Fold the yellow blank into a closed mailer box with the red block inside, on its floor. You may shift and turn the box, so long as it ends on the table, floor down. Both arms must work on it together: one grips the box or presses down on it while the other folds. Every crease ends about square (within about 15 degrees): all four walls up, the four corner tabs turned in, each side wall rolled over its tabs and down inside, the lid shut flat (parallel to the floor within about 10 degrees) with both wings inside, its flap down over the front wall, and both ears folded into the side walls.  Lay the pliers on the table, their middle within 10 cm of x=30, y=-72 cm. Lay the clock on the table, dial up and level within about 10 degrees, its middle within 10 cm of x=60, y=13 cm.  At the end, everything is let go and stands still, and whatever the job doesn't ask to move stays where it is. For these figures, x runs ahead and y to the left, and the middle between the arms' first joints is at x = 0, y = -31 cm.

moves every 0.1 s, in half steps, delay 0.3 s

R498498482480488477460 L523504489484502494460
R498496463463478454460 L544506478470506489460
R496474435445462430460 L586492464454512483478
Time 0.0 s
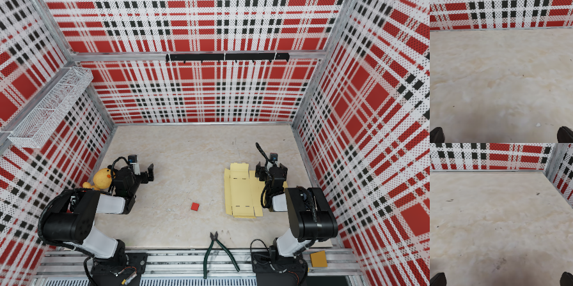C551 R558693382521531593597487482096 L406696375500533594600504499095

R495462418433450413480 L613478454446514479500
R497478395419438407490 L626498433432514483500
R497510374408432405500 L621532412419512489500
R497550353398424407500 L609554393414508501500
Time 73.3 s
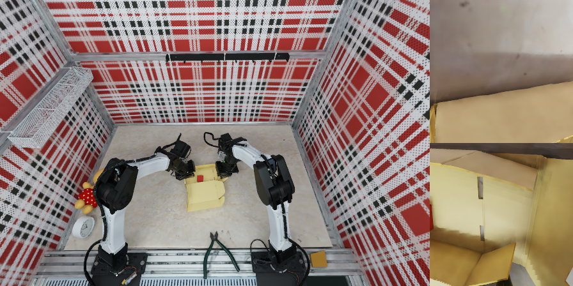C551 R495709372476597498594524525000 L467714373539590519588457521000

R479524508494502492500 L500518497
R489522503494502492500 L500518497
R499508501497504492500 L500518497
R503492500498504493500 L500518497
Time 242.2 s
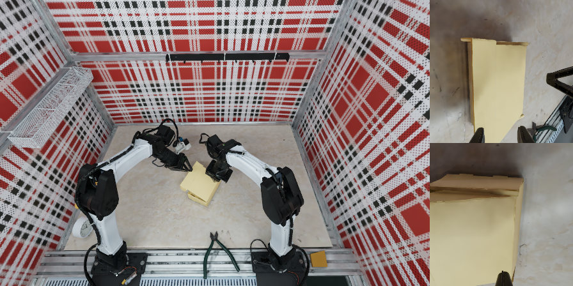C551 R492695359483599501589516458000 L465684362565576495570438464029

R499560504 L507530501
R500558500 L507536495
R500554500496500499500 L507538493
R503554497494500498500 L508536491496502502500
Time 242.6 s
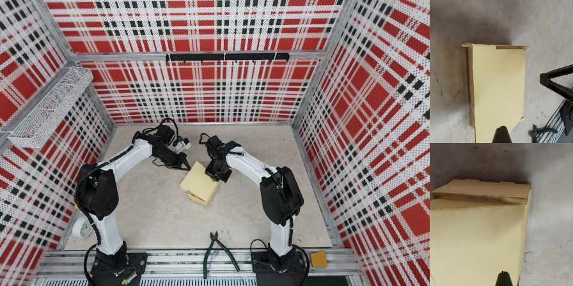C551 R491698361481598504589519459000 L465684363566575497569438463000

R505558491491500495500 L508538488493502502500
R506550490491500495500 L508534488493502502500
R505540491491500495500 L505534488493502502500
R504532493493500496500 L505530488493502502500
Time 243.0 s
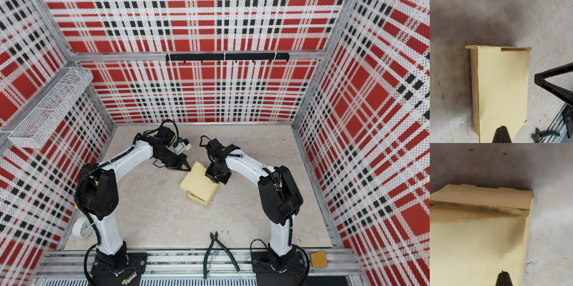C551 R491702361480598505589520459000 L465686364566575497569438463000

R505530491493500496500 L505528488493502502500
R505530491493500496500 L505528488493502502500
R505530491493500496500 L505528488493502502500
R505526491493500496500 L504524490495502503500
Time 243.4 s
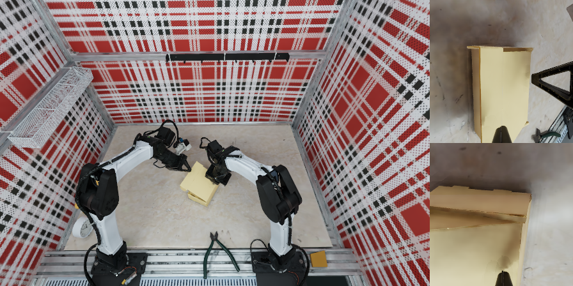C551 R491703361481598504589519459000 L465687364566575497569438463000

R505516494 L505514491
R503508497 L505502497
R503508497
R503506497
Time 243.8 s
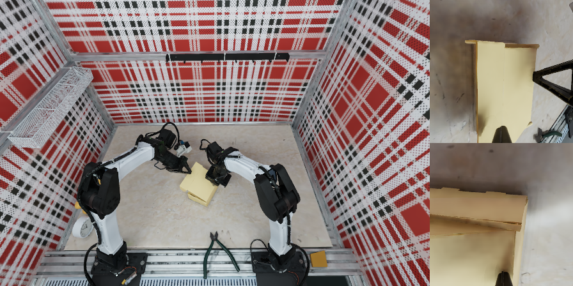C551 R491706360482598502589517458000 L466690362565576494570438465000

R503506497
R503506497
R503506497
R501506496
R503506497
R503506497
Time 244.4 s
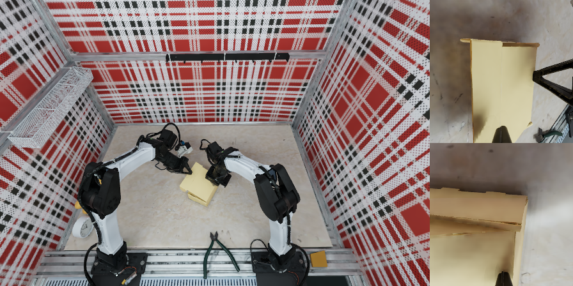C551 R491707360482598502589517458000 L466690362565576494570438464000

R503504497
R503504497
R503504497
R503504497 L495516509503502497500
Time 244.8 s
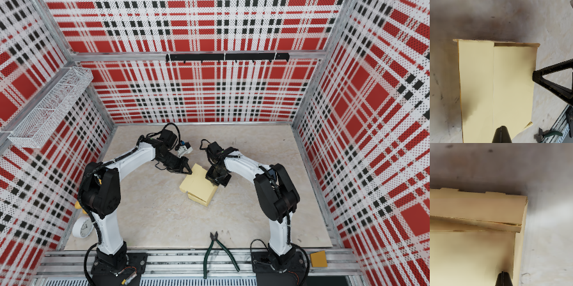C551 R491707360482598502589517458000 L466690362565576494570438464000

R503504497 L490534515507502495500
R503504497 L485556516505502497500
R503504497 L480574514
R501504496 L480570514
R503504497 L484562512
R503504497 L492552509503500497500
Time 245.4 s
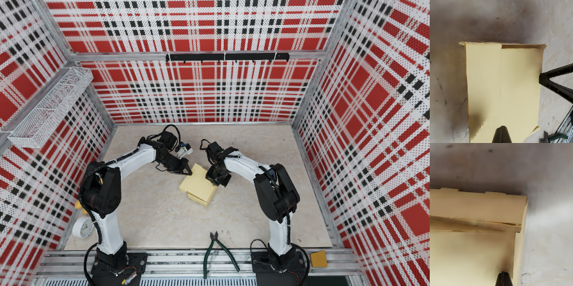C551 R491707360482598502589517458000 L465696363564576495570438464000

R503504497 L499548507
R503502497 L503546503
R503502497 L504544498
L508540491499500499500
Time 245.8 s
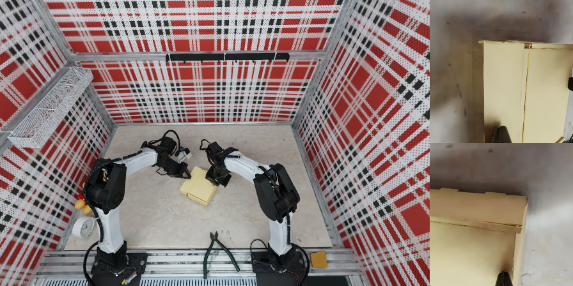C551 R491707360482598502589517458000 L464706364564576495570439464000

L508538488
L506528490
L505522488
L502520489494502500500
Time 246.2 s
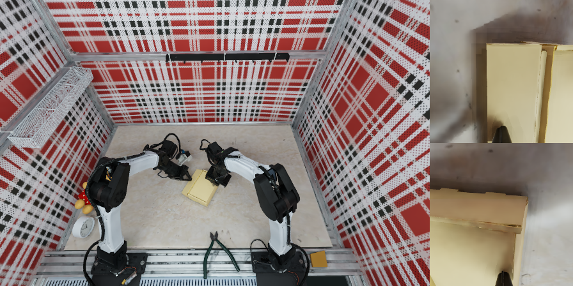C551 R491707360482598502589517458000 L464710364565576496570439463000

L501518487494502500500
L501518487494502500500
L501518487494502500500
L501516487494502500500
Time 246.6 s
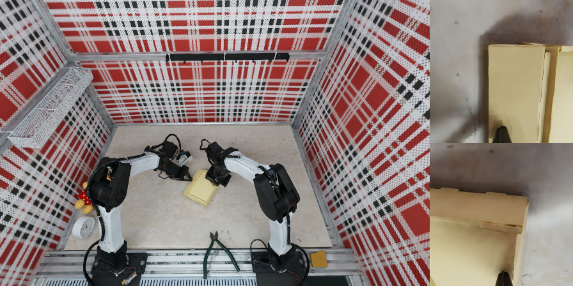C551 R491707360482598502589518458000 L464710364565576497570439463000

L499516486494502500500
R503502497 L499512486493502502500
R503502497 L500502492
R503502497 L501490501
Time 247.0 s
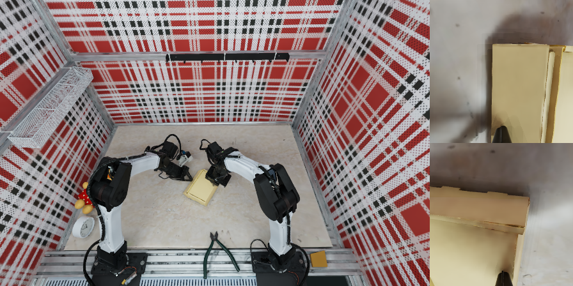C551 R491707361481598502589518458000 L464712364565576496570438464000

R503502497 L502488504
R503502497 L500488506
R503502497 L502488507
R503502497 L502488507
